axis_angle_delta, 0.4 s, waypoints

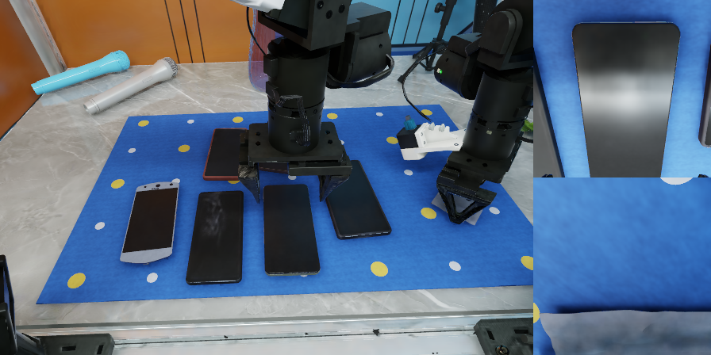R 214 -277 21, -10 -8 -99, 74 -67 -2, 94. L 183 -5 79, -1 2 -100, -1 -100 -2, 81. Camera -108 26 392, 72 0 -70, -3 -100 -3

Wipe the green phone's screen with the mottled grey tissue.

right position: 0.6 0.0 -0.5; rotation: 0.10 -0.95 0.30 1.4; gripper: 9.4
left position: 0.0 0.0 1.2; rotation: -0.86 -0.51 -0.03 0.4; gripper: 8.0
